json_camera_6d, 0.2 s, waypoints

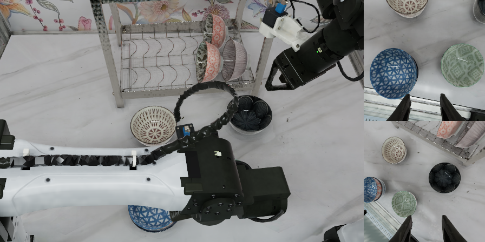R 185 -76 617, -38 34 86, 78 -38 50, 40. L 20 129 587, -8 14 99, 98 -19 10, 41. Camera 708, 0 -58 -81
{"right": {"position": [0.185, -0.076, 0.617], "rotation": [-0.501, -0.857, 0.118, 0.775, -0.384, 0.502], "gripper": 0.040}, "left": {"position": [0.020, 0.129, 0.587], "rotation": [-0.199, -0.972, 0.125, 0.977, -0.186, 0.103], "gripper": 0.041}}

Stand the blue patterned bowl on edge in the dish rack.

{"right": {"position": [0.186, -0.076, 0.617], "rotation": [-0.505, -0.855, 0.118, 0.774, -0.387, 0.501], "gripper": 0.040}, "left": {"position": [0.007, 0.135, 0.593], "rotation": [-0.151, -0.984, 0.098, 0.974, -0.131, 0.186], "gripper": 0.040}}
